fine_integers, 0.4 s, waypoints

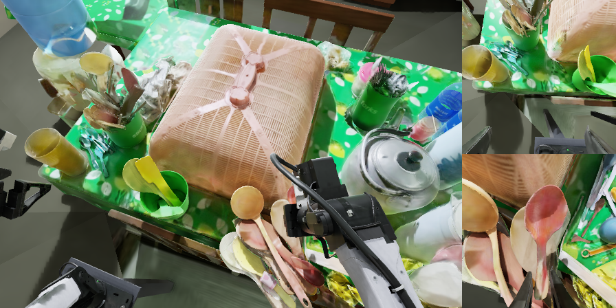R 327 -121 180, 19 10 -98, 42 -91 -1, 17. L 178 423 314, 56 -1 -83, 0 -100 1, 92. Camera 153 -18 768, 43 16 -89, 34 -94 0
32729,-12128,18031,-29948,-6555,-3141,1661,17788,42321,31406,29967,13,9170,9161

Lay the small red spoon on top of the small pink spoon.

35636,-20015,17563,-29350,-4780,-4107,1320,17791,42316,31404,29963,7,9165,9180
